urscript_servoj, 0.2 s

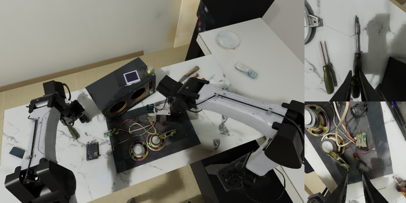R joints 27 108 85 -61 -9 -35, 320 -113 93, 1 18 -98, 89 -45 -7, 34. L joints -4 143 128 -64 0 -22, 528 268 40, 19 -2 -98, 29 -95 7, 19. Camera 171 40 720, 37 -17 -91, -41 -91 0
servoj([0.4794, 1.8822, 1.4782, -1.0665, -0.1534, -0.6171]) # right
rq_move(162) # right
servoj([-0.0765, 2.4918, 2.2309, -1.1174, 0.0051, -0.3896]) # left
rq_move(204) # left

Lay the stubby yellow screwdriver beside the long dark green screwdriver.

servoj([0.4662, 1.8963, 1.4312, -1.1108, -0.0530, -0.6802]) # right
rq_move(165) # right
servoj([-0.0488, 2.4995, 2.1735, -1.1065, -0.0662, -0.3847]) # left
rq_move(255) # left
